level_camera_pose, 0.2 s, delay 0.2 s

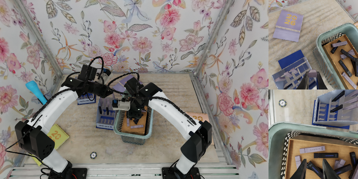R -34 664 369, -40 91 7, 4 -5 100, 28. L -141 635 502, 56 73 39, 75 -25 -61, 13. Camera 884, -1 78 63, 100 1 0
R491666342460591507504495600028 L465659375556573539575475439013

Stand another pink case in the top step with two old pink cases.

R507673333501600501489499599028 L464674377537582543588483456007
